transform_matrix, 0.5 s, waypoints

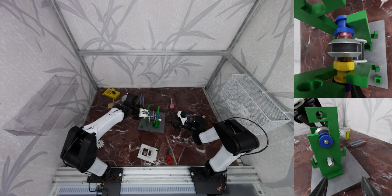R 321 -119 117, 52 85 -12, 85 -52 -3, 55. L 344 70 148, 31 -58 -75, -87 13 -47, 22. Camera -51 61 800, 64 -1 -77, -1 -100 0
right matrix: 0.092 0.852 0.515 0.321 0.085 -0.522 0.849 -0.119 0.992 -0.034 -0.120 0.117; gripper: 0.055
left matrix: -0.369 -0.875 0.314 0.344 -0.807 0.133 -0.576 0.070 0.462 -0.466 -0.755 0.148; gripper: 0.022

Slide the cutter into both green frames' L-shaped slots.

right matrix: 0.092 0.852 0.515 0.321 0.085 -0.522 0.849 -0.119 0.992 -0.035 -0.120 0.117
left matrix: -0.386 -0.868 0.312 0.343 -0.796 0.143 -0.588 0.069 0.466 -0.475 -0.747 0.150; gripper: 0.036
